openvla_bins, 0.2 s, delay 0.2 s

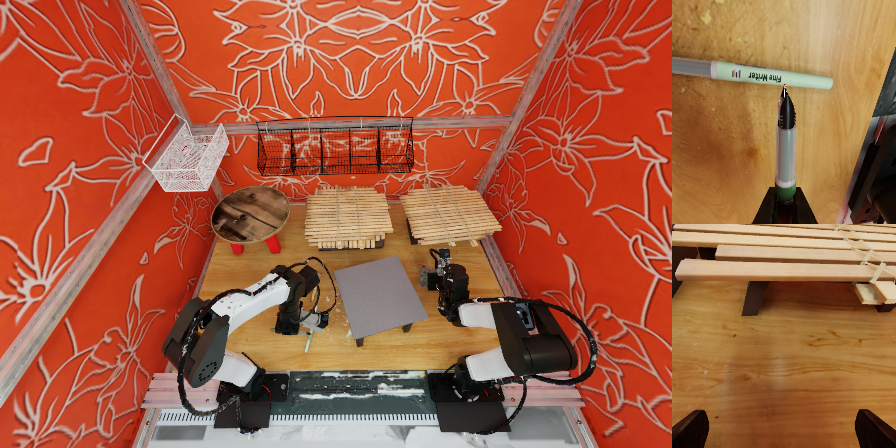R 358 155 961, 9 -37 93, 99 -7 -12, 93. L -143 329 837, -10 76 64, -5 64 -77, 10. Camera 909, -3 -66 -75

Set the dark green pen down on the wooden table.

128 128 128 128 128 128 255 96 107 148 141 126 110 0
